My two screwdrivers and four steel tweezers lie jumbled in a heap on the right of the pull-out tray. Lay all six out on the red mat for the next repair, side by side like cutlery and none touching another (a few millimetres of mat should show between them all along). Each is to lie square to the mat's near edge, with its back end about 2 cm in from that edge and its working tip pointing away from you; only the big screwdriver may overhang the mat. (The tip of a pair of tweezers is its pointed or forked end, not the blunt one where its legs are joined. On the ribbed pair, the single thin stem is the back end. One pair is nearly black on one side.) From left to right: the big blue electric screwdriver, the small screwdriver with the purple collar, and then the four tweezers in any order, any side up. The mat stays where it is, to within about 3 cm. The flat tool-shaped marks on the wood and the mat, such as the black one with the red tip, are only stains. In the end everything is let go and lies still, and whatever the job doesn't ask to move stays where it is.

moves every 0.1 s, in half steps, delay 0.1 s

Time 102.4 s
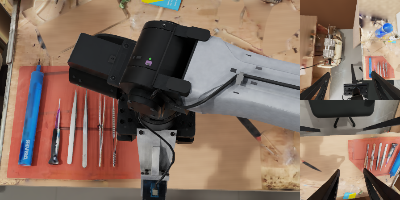C573 R494657286492600495400492506058 L394602321501588548600500497095

R569466511505500516500
R563468512505500516500
R557472510505500514500
R535474510505500514500
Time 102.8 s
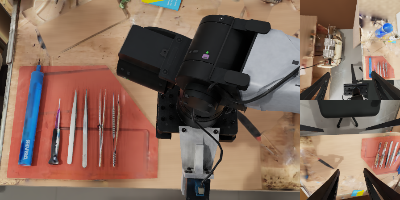C573 R507655286491599495401491506058 L394602321501588548600500497095

R521478507505500512500
R508480505505500510500
R504480504503500510500
R504480504503500508500
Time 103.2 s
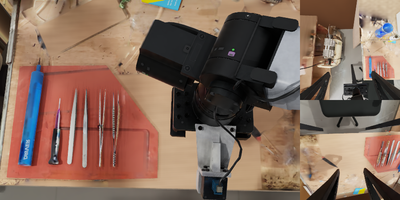C573 R510655286489599496401489505058 L394602321501588548600500497095

R504480504503502508500
R506478504503502508500
R506478504503502508500
R504480504502502506500
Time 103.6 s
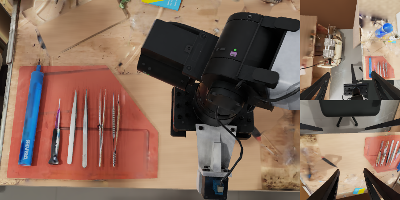C573 R510654287488599496401488505058 L394602321501588548600500497095

R500488502
hold
hold
hold
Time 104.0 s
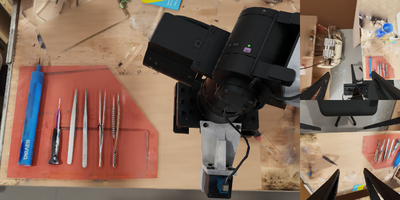C573 R510652287485599497401485506058 L394602321501588548600500497095

hold
hold
hold
hold
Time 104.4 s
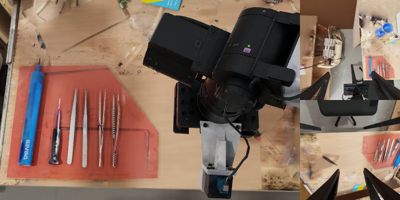C573 R510652287485599497401485506058 L394602321501588548600500497095

hold
hold
hold
hold
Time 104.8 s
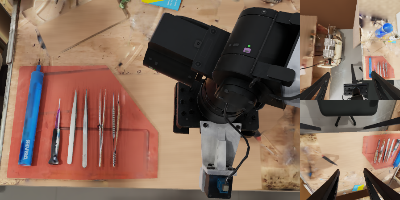C573 R510652287485599497401485506058 L394602321501588548600500497095

hold
hold
hold
hold
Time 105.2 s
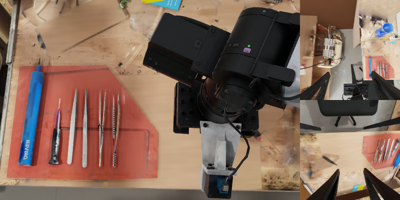C573 R510652287485599497401485506058 L394602321501588548600500497095

done
